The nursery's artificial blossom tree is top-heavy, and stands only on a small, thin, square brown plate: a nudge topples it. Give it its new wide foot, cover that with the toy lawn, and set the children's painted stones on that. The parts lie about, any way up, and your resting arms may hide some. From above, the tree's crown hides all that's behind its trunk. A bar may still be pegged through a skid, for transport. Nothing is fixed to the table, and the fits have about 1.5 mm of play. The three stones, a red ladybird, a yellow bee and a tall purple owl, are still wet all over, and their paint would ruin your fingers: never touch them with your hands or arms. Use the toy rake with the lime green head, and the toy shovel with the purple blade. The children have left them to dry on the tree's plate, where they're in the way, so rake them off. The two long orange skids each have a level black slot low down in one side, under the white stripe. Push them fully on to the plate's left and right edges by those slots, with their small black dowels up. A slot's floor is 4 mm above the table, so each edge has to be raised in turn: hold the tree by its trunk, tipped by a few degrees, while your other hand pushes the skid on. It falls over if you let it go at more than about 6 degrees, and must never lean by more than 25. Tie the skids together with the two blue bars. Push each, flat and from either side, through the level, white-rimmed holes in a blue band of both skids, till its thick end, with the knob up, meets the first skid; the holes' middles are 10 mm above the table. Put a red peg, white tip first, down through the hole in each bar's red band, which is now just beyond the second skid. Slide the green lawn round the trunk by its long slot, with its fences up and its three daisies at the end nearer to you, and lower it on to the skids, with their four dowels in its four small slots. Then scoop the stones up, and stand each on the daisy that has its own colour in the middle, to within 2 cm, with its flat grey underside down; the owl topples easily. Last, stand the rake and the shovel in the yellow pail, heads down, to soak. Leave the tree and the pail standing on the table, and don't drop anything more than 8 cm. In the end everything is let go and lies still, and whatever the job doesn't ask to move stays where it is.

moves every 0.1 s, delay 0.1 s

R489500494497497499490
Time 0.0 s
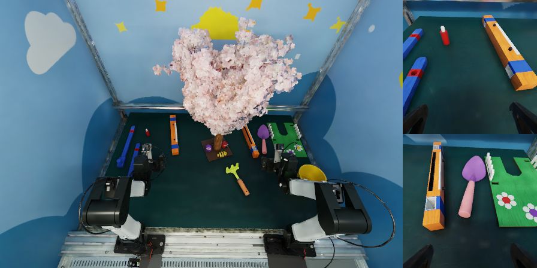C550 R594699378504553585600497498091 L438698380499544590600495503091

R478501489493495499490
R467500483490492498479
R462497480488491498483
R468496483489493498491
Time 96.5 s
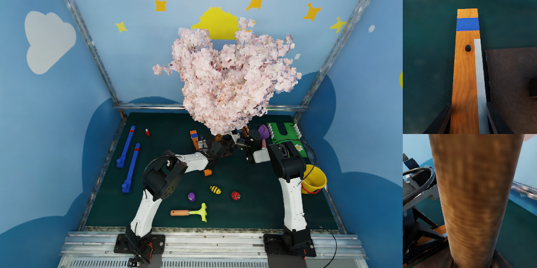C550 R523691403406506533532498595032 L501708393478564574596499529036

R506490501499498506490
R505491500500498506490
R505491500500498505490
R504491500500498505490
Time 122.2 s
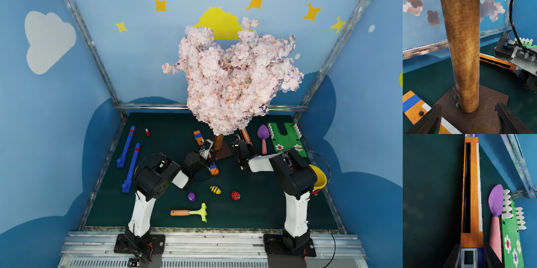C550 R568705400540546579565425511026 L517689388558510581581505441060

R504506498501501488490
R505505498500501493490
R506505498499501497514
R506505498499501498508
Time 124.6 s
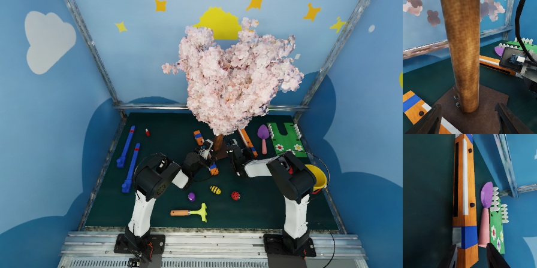C550 R566702393547540579555417510034 L517689388558510581581505441060

hold
hold
hold
hold
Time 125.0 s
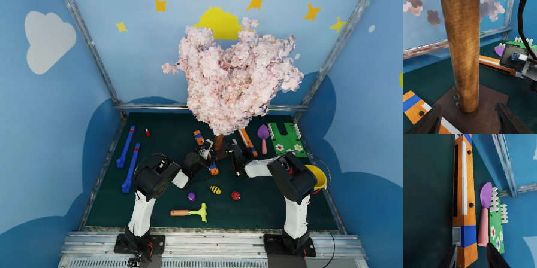C550 R565701392547540579555417510034 L517689388558510581581505441060

R503499495499499505515
R505499489499499510515
R509498482498497516522
R508500480497496522514
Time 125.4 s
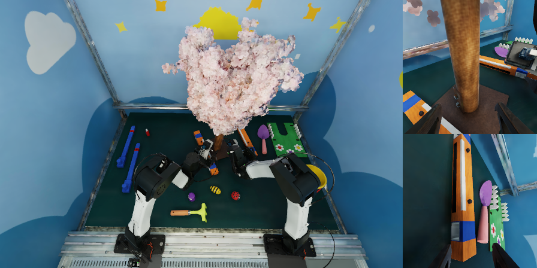C550 R566700390545542579558419510051 L517689388558510581581505441060

R508503485496496524508
R506505491495495526500
R502507498495494524500
R499508502494494522500
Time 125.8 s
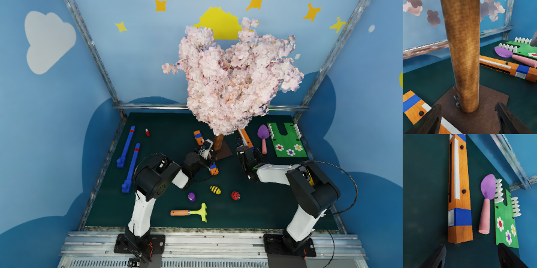C550 R570697385534550579574434511061 L517689388558510581581505441060

R496507509495494523500
R495506513495493525500
R494503517496493525500
R491497521497493524500
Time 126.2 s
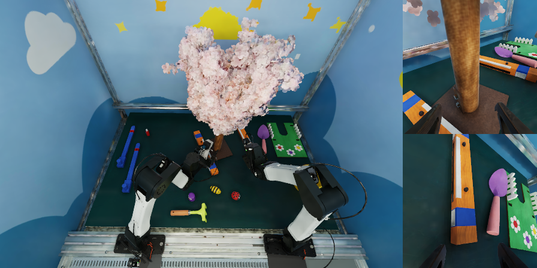C550 R573700387521560577586451514061 L517689388558510581581505441060

R487493530498492524500
R486494536498492525500
R486500540497492524500
R486508536495493521500
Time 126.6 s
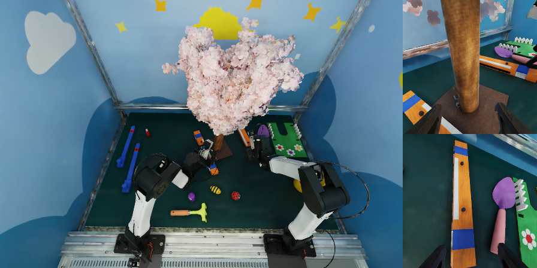C550 R573695396506562579594471516061 L517689388558510581581505441060

R486511530494493518500
R487509525495493515500
R489508517496494511500
R492508515497495509500
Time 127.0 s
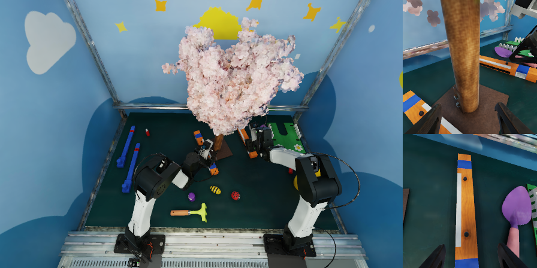C550 R571695406494563577597486519061 L517689388558510581581505441060

R492509513497495508500
R494509515497496507500
R496508514497497507500
R496507513498497506500
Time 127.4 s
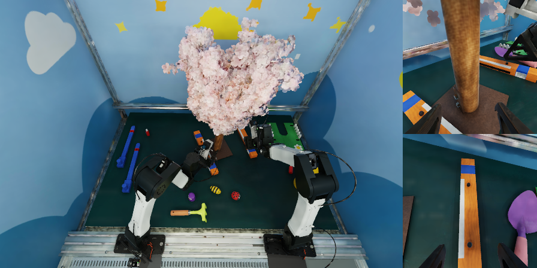C550 R570696409489564576597492521061 L517689388558510581581505441060

R496508513498497506500
R496508513498496506500
R496509511498497505500
R497509508498497504500
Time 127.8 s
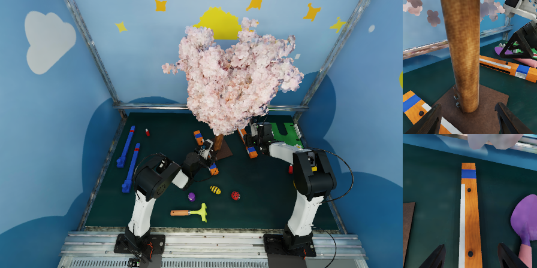C550 R569695412486563576598496521061 L517689388558510581581505441060

R497509506498497503500
R497509505498497503500
R498509505498497503500
R499508505498497502500
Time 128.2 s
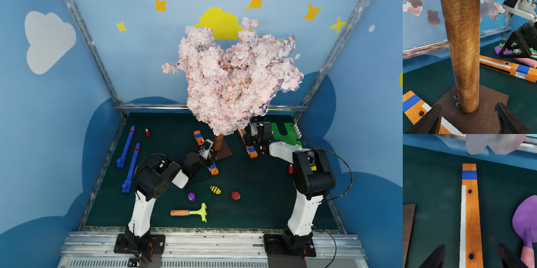C550 R569695412485564576598497522061 L517689388558510581581505441060

R499508505499497502500
R499507503
R498505501
R498500502
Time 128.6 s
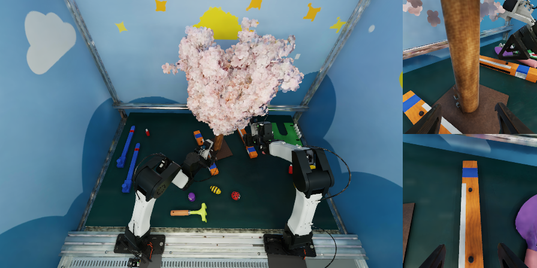C550 R569698413483565574597500523061 L517689388558510581581505441060

R499498502
R500498502
R500498502
R501498502
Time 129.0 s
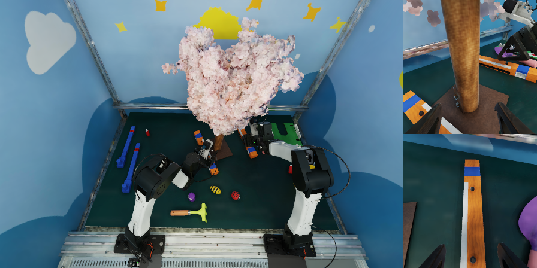C550 R568698413481565574597500524061 L517689388558510581581505441060

R501499501
hold
hold
hold
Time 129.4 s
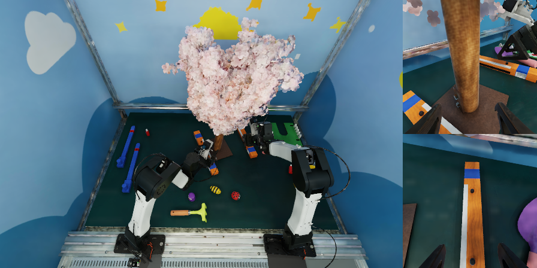C550 R568697414481564575597500524061 L517689388558510581581505441060

hold
R500510503
R499517507
R500517506
R499515508
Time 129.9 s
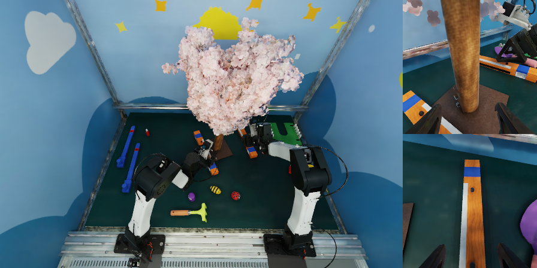C550 R568701414482565574597500524061 L517689388558510581581505441060

R498508509
R498505511
R498505509
R498504507
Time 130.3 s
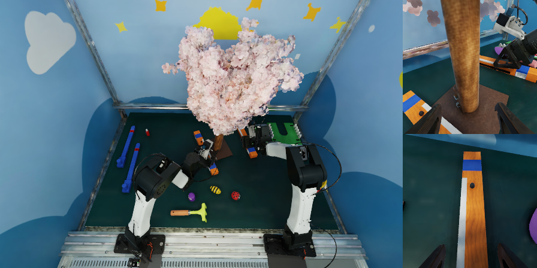C550 R568706416482565574597500524061 L517689388558510581581505441060

R498503507
R498503508
R497504508
R497505507
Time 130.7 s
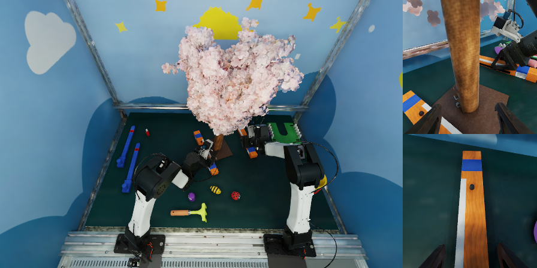C550 R568707419481564574597500524061 L517689388558510581581505441060

R498503504
R498501503
R498498502
R498498502
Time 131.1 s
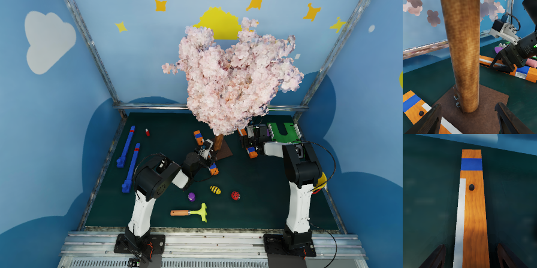C550 R567709420481564574597500524061 L517689388558510581581505441060

hold
hold
R498500500500500500460
R498500500499500500460
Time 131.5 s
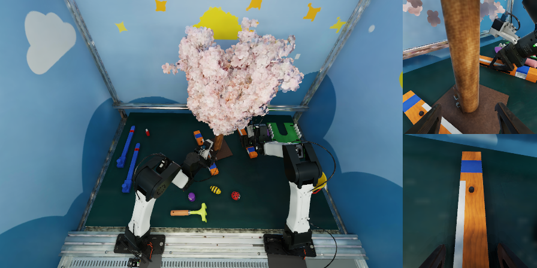C550 R567708420481564575597500524052 L517689388558510581581505441060

R499501500499500500460
R500501500499501500465
R500501499499501500465
R501500499499501500465
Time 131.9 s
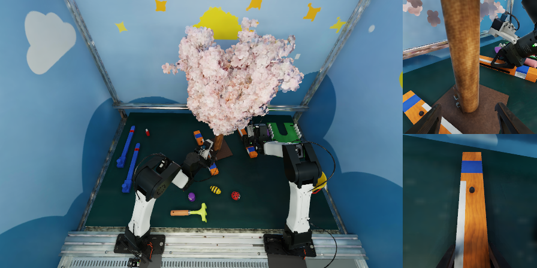C550 R567708420481564575597500524036 L517689388558510581581505441060

hold
hold
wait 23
R499488496 L500500501
R499474494 L501501502500499499500
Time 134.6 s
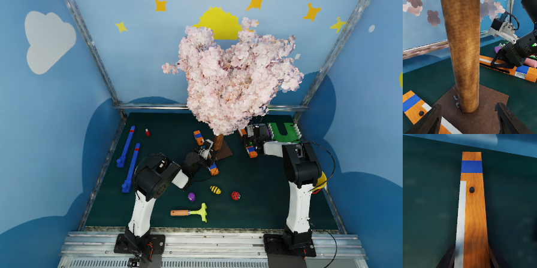C550 R567708420482564574597500524036 L517689388558510581581505441060

R499473480500499500490 L501501502
R497473469502497501490 L500500502
R494476467504496502490 L500500502
R487478468506495502490 L500500502
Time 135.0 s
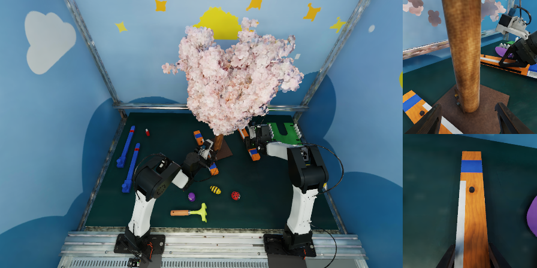C550 R569706411484569570597500522036 L517689388558510581581505441060

R480480470508494502490
R477481471509493503490
R468482482509492504490
R461482493510492504490 L501501501
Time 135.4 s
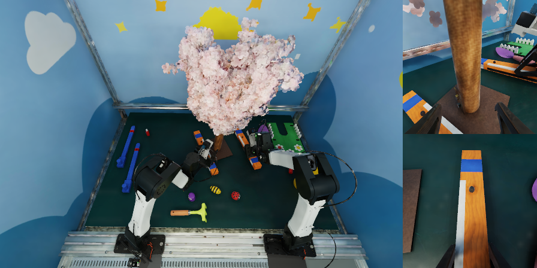C550 R566705398483571568597499525036 L517688389558509581581505442060

R457481514510493504490 L501502501
R459481527510493504490 L501502501
R466481537510495505490 L500503501
R476482534510497504490 L500503500
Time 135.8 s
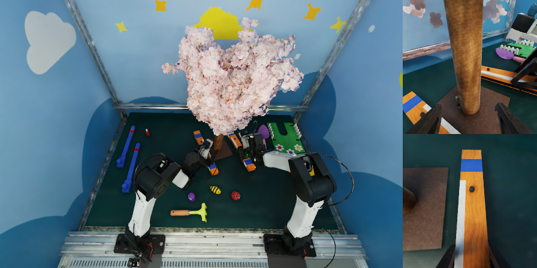C550 R555705398478571567595499531036 L517688389558509581581505442060

R481490527509497504490 L500502500
R482495522508497504490
R481497523508497504490
R481494523509497504490
